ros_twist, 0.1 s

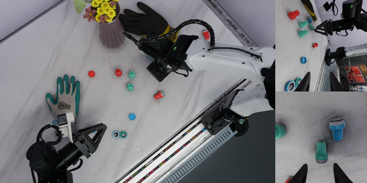R 277 -198 43, 18 3 -98, 14 -99 0, 48. L 222 87 112, 7 -98 -20, -36 -21 91, 36. Camera 151 -5 773, 14 -11 -98, -61 -79 0

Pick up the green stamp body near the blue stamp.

right_twist: {linear: {x: 0.005, y: 0.009, z: -0.063}, angular: {x: -0.08, y: 0.22, z: 0.01}}
right_gripper: {position: 0.048}
left_twist: {linear: {x: 0.046, y: -0.154, z: -0.038}, angular: {x: -0.13, y: 0.90, z: 0.02}}
left_gripper: {position: 0.037}
